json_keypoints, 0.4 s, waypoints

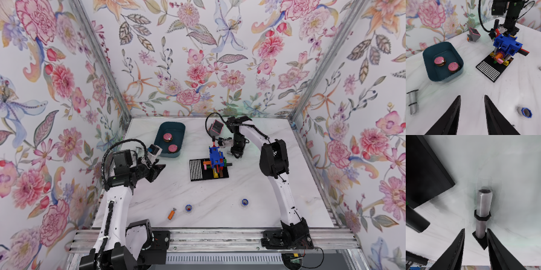R 424 -142 35, -10 -12 -99, 93 -37 -5, 37. L 272 257 189, 65 -51 -56, -63 -78 -2, 41. Camera -124 71 882, 63 -1 -77, 0 -100 1
{"right": {"points": [435.9, -127.9, 153.5, 398.0, -131.3, 36.2, 450.7, -152.4, 33.6]}, "left": {"points": [193.5, 318.6, 256.9, 252.3, 233.4, 188.9, 290.7, 281.3, 189.9]}}

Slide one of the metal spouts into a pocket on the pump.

{"right": {"points": [438.5, -130.3, 148.7, 407.5, -130.5, 29.2, 460.9, -151.7, 29.3]}, "left": {"points": [193.5, 318.8, 257.0, 252.2, 233.4, 189.0, 291.0, 281.8, 190.0]}}
